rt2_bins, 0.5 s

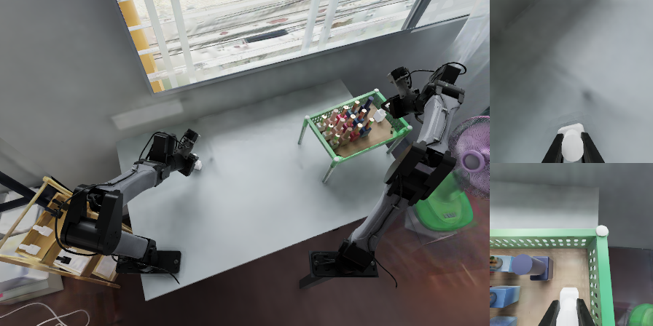R 485 -472 205, 59 28 -76, 43 -90 0, 17. L 348 189 77, 56 -39 -73, -56 -83 1, 17. Camera -146 -3 962, 47 1 -88, 1 -100 -1

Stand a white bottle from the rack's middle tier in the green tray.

0 128 128 128 128 128 128 248 128 128 128 128 129 128 254
